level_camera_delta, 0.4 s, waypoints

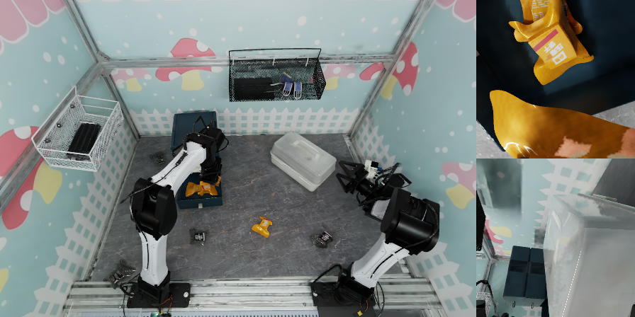R 414 740 534, -58 9 81, 21 98 4, 90. L -97 758 502, 6 99 11, 22 -12 97, 30. Camera 883, 0 78 63, 100 0 0

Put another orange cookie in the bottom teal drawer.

R500500500500500500500 L482555511498480502470
